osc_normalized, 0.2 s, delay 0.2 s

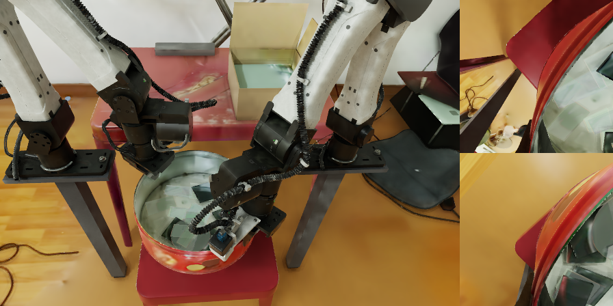R -174 -75 -29, -20 16 -97, 68 74 -2, 3. L -2 119 -22, 11 -2 -99, -62 -78 -5, 4. Camera -457 0 516, 69 -8 -72, -7 -100 4

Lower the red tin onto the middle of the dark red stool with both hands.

[0.075, -0.029, -0.141, 0.004, -0.008, 0.059, 1.00, 0.032, 0.020, -0.145, 0.000, -0.002, 0.034, 1.00]
